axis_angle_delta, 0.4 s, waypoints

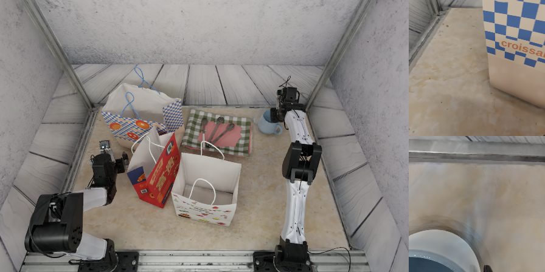R 629 -390 73, 55 -10 -83, -2 -99 10, 12. L 386 358 99, 86 24 -45, 23 -97 -9, 92. Camera -102 -17 959, 57 -1 -82, 0 -100 1

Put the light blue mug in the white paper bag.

right position: -3.2 1.0 8.4; rotation: 0.06 -0.76 0.64 5.1; gripper: 0.0
left position: 0.0 0.0 0.0
